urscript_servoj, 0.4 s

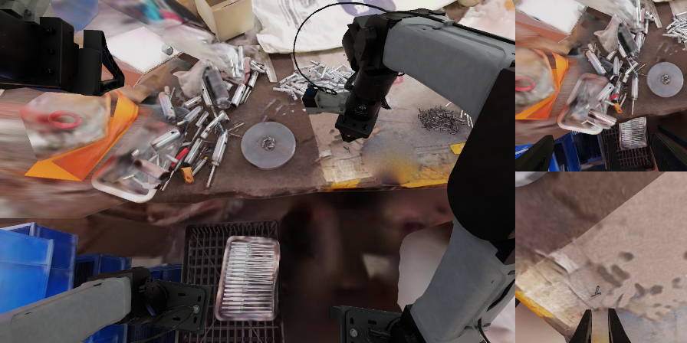R joints 14 120 94 -65 0 -56, 381 -132 49, -2 -1 -100, 94 -33 -1, 16. L joints 13 77 98 -83 6 12, 276 274 301, 48 0 -88, -1 -100 -1, 92. Camera 53 1 545, 40 10 -91, 12 -99 -6
servoj([0.2468, 2.0877, 1.6374, -1.1354, 0.0025, -0.9856]) # right
rq_move(209) # right
servoj([0.2301, 1.3394, 1.7041, -1.4504, 0.1112, 0.2131]) # left
rq_move(0) # left

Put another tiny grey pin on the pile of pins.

servoj([0.2473, 2.0948, 1.6198, -1.1208, 0.0094, -0.9360]) # right
rq_move(208) # right
